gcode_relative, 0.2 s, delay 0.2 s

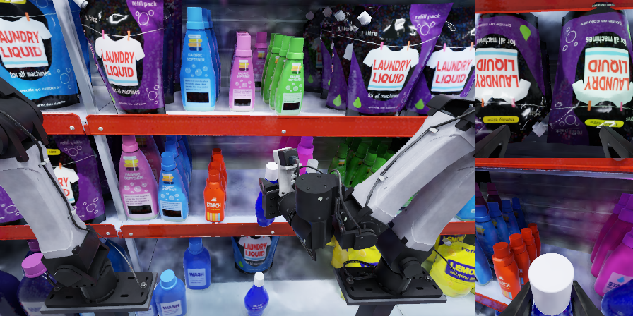R 149 -56 190, 95 30 -5, 30 -95 5, 39. L 110 588 225, 83 -1 -56, 2 100 0, 92. Camera -326 40 519, 87 -3 -49, -3 -100 1

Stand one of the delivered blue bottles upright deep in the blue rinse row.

T1 G91 G1 X25.5 Y5.3 Z-3.5 A2.0 B-0.9 C-5.9 S0.0
